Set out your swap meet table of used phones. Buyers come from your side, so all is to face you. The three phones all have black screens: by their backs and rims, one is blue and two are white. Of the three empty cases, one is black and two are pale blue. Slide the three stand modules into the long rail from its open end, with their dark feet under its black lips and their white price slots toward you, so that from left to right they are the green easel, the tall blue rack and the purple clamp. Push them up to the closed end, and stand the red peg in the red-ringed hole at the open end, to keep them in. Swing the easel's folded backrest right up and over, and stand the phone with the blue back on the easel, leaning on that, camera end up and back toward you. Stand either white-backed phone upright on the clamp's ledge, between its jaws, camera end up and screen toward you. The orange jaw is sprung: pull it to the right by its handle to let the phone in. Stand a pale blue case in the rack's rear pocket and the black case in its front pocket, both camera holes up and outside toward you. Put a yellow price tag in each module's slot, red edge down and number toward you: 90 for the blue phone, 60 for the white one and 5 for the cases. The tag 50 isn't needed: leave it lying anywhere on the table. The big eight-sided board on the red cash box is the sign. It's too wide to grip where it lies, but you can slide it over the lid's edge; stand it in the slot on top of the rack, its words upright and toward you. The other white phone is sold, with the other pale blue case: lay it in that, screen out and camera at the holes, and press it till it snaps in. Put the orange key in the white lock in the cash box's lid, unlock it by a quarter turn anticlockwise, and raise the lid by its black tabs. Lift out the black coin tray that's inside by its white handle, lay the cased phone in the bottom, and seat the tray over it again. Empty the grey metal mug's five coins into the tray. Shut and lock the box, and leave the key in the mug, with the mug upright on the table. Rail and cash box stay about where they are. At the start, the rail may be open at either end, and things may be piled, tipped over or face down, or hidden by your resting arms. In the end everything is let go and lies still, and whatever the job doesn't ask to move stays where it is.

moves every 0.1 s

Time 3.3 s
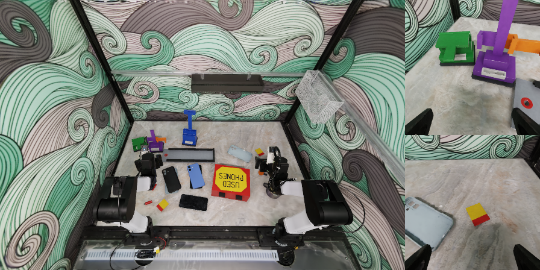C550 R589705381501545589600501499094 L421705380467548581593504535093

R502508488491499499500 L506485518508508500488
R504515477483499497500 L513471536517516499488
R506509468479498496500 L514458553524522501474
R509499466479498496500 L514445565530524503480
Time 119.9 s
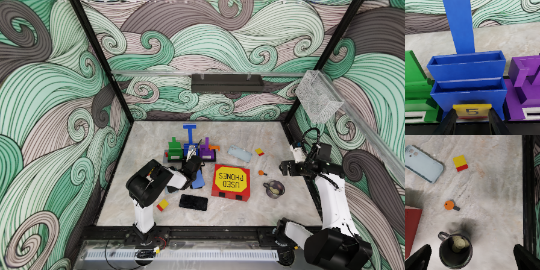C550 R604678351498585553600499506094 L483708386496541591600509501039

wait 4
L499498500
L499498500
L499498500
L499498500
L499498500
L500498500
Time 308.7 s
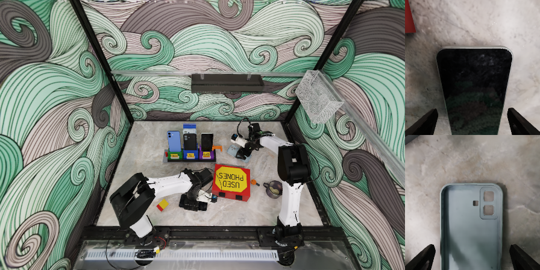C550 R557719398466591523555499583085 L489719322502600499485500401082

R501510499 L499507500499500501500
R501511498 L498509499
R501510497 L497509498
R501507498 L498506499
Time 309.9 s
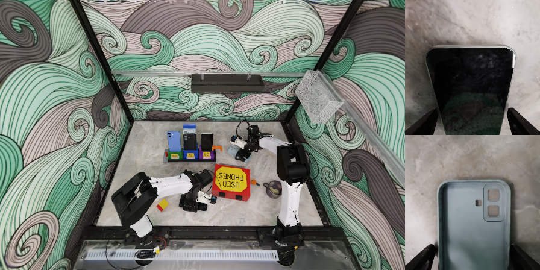C550 R557722397467591523556500583085 L488722321501600499485499401082

hold
hold
R501499501499500499460 L500500501500500501460
R501499501499500499460 L500500500500500501460
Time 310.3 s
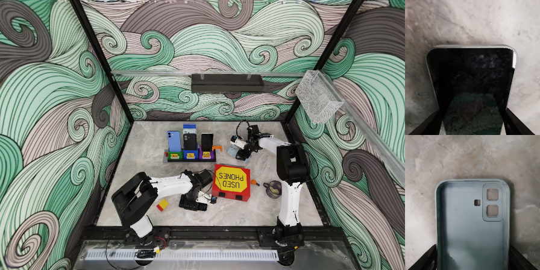C550 R557722397467592523556500583074 L488722321501600499484499401071

R501499501499500500460 L500500500500500501460
R501499501500500500460 L500500500500500501460
R500499501500500500460 L500500500500500501460
hold
hold
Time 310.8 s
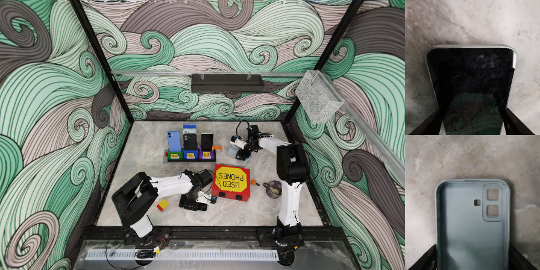C550 R557722397467592522556500583074 L488722321501600498484498401071

hold
hold
hold
R503486493497500499490 L494487498498497502490
R505474486495500499490 L488474495497495504490
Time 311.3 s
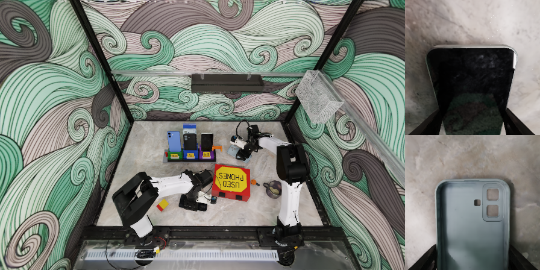C550 R558722396468592520556501583074 L487721321499600497485497401071

R507456478494500499490 L483469502498484502490
R508441472496501500490 L481467510502475498490
R506422467498504499490 L473473517504464496490
R505410466499508498490 L466479519504458496490
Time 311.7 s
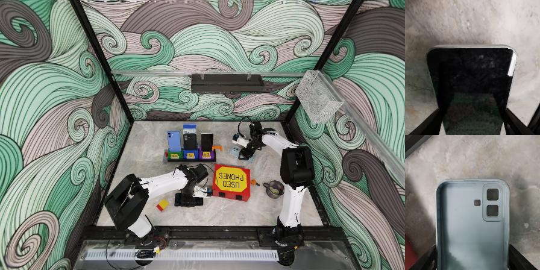C550 R559708389470594515558506582074 L481715324499600498509498400071

R491418463498519496490 L459487517503454498490
R478432458496528494490 L454491513501453500490
R458458453493533493490 L454492511501453500490
R448474455492536493490 L455491512502454499490
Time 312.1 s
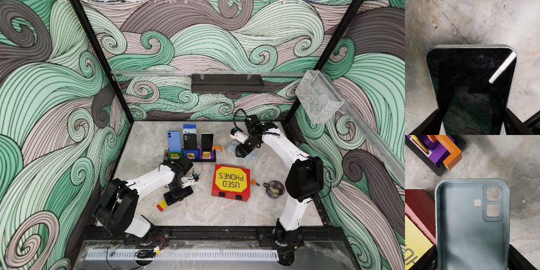C550 R549689378479596517573503568074 L467713330499600499554499416071

R448484462496539494490 L455491513502454499490
R450487468500540494490 L456491513502454499490
R451489471504541496490 L457492513502454499490
R449491474508541497490 L458492513503455499490
